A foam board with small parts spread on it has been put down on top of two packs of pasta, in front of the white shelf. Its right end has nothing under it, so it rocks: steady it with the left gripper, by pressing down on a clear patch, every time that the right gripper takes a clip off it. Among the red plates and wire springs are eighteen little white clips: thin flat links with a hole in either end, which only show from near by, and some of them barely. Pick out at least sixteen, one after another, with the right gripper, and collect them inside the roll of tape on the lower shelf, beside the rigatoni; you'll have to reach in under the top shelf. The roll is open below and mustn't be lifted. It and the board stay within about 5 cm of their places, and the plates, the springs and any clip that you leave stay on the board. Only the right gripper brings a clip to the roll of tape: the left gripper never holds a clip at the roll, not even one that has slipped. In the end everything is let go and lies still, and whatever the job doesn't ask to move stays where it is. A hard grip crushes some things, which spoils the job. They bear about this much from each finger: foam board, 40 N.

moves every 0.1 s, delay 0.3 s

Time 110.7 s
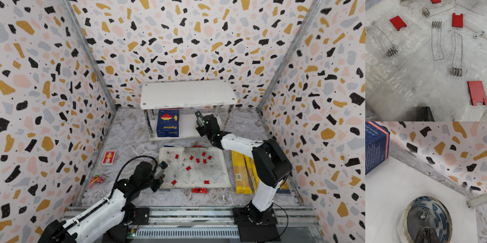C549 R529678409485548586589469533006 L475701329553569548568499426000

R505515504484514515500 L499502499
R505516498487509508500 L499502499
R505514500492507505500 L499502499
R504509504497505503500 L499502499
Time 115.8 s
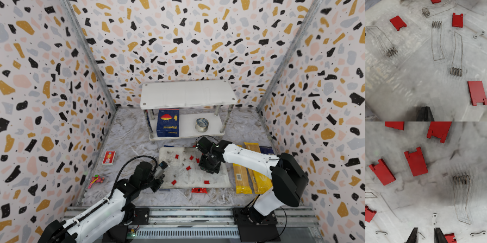C549 R531697336486599506593515467018 L475701329553569548568499426000

R503510497498500497500 L499502499
R505520493496499494500 L499502499
R506527492494499492500 L499502499
R507532493492500491500 L499502499
R506527496494500492500 L499502499
R505521498495501494500 L499502499
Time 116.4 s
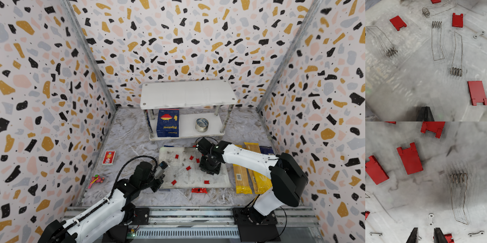C549 R532699334489599503594512468018 L475701329553569548568499426000

R503513501497501496487 L499502499
R502512501498501497487 L499502499
R504509501499500497495 L499502499
R506506501499501496500 L499502499
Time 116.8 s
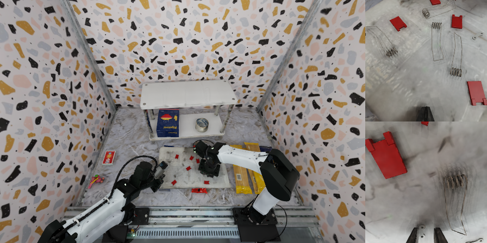C549 R533705333494600498594505468015 L475701329554569548567499426000

R498479512509500504500 L499502499
R491452523519499513500 L498502499
R490443544530496513505 L498502499
R492446562537493509500 L499502499
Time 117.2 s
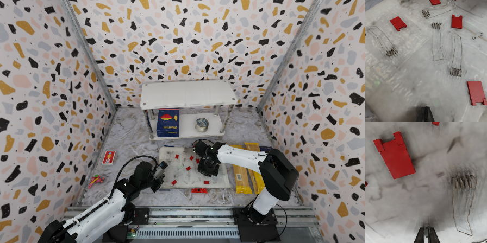C549 R532705333492600498594506468006 L475701329554569548567499426000

R494452580544492503500 L499502499
R496450593549492500500 L499502499
R498443597555493498500 L499502499
R500436598559494497500 L499502499
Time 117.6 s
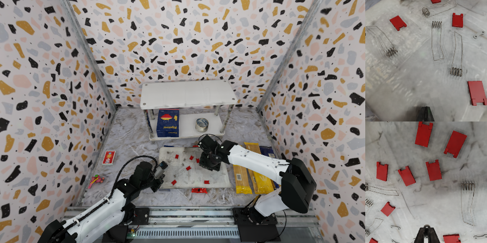C549 R530691342481596521594524475006 L475701329553569548568499426000

R501439595560496495500 L499502499
R503444594558499493500 L499502499
R503440593557502494500 L499502499
R503435593555504495500 L499502499
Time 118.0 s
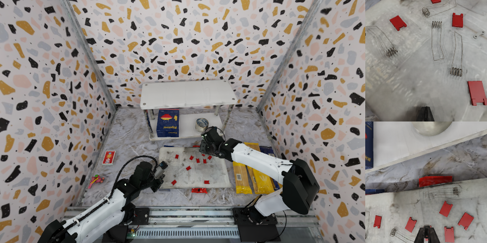C549 R530679369479574564596529498006 L475701329553569548568499426000

R504452585545505494500 L499502499
R505468577535505493500 L499502499
R502501563513501489500 L499502499
R500526552495498486500 L499502499
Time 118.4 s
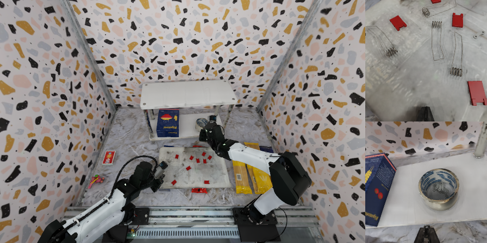C549 R531672391482545587597521508006 L475701329553569548568499426000

R497524542484497487500 L499502499
R494523534477496487500 L499502499
R496520521479496489500 L499502499
R501522510481497491500 L499502499
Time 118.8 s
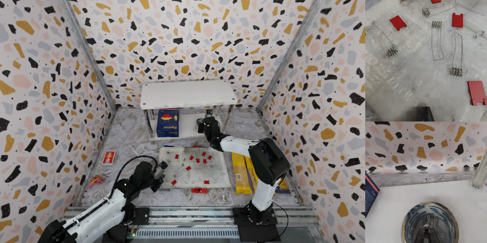C549 R532677411489542590599508508006 L475701329553569548568499426000

R505525501486498493500 L499502499
R505521501491499495500 L499502499
R503512503496499497500 L499502499
R501504507 L499502499
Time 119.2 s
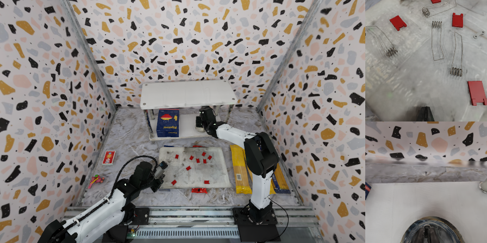C549 R530680416491559581599501511006 L475701329553569548568499426000

R500500510 L499502499
R500498511 L499502499
R500498510 L499502499
R500497507 L499502499
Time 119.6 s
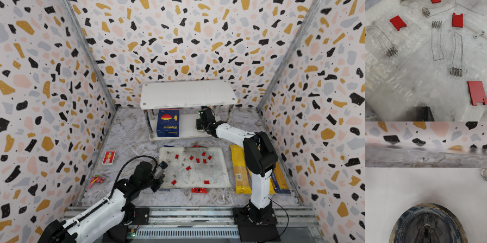C549 R531684414492563577599499511006 L475701329553569548568499426000

R499497505 L499502499
R498496503 L499502499
R498496503 L499502499
R499498502 L499502499
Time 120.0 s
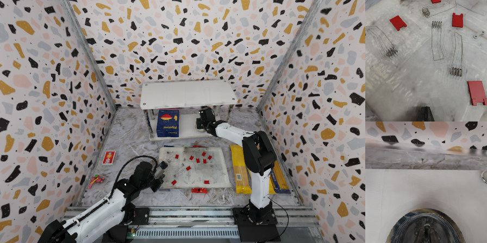C549 R531684416492563577599498511006 L475701329553569548568499426000

L499502499
L499502499
L499502499
L499502499
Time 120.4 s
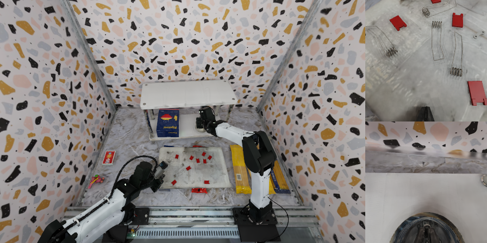C549 R531683417491562578599499512006 L475701329553569548568499426000

R505512490493501497500 L499502499
R510524481487501493500 L499502499
R505512490494501497514 L499502499
R498495503503500502506 L499502499
R494464508517497504500 L499502499
R492440507528494503495 L499502499
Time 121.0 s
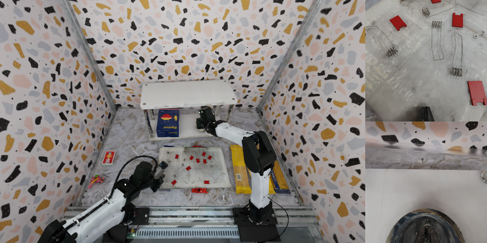C549 R532685416493564576599497512008 L475701329553569548568499426000

R500453481522488496500 L499502499
R508463460515484490500 L499502499
R517479434505480483508 L499502499
R520494418496477477508 L499502499
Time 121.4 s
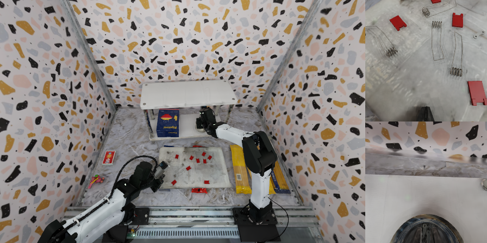C549 R531682417490556582599497515011 L475701329553569548568499426000

R522512407485472472505 L499502499
R523527403476469469500 L499502499
R525538401470467468500 L499502499
R528547397465467468500 L499502499
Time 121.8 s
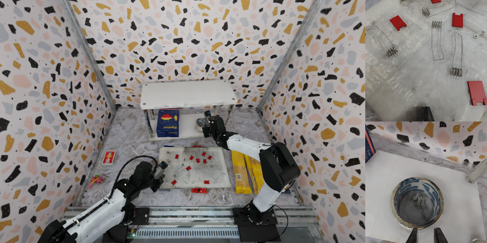C549 R538677395483557580591478535018 L475701329553569548568499426000

R529549393463465470500 L499502499
R530545392462464473500 L499502499
R531541392462464476500 L499502499
R531537393461464478500 L499502499
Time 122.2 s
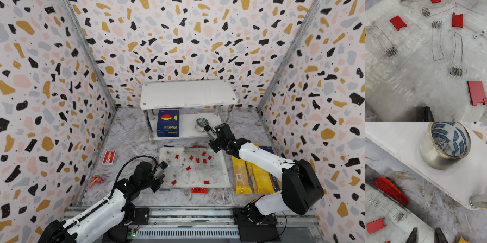C549 R544684373482577561571468562018 L475701329553569548568499426000

R524528420469469482500 L499502499
R517519446477475485500 L499502499
R512511467485484491500 L499502499
R508507477490490494500 L499502499
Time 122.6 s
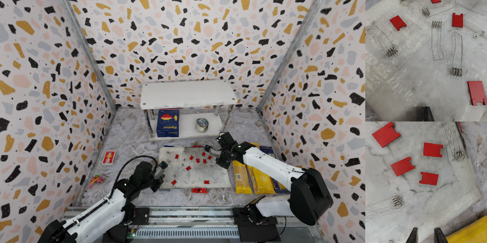C549 R551694348487595528540479589018 L475701329553569548568499426000

R505501482493494497500 L499502499
R504500484494497498500 L499502499
R504500485495498498500 L499502499
R503500485495498498500 L499502499
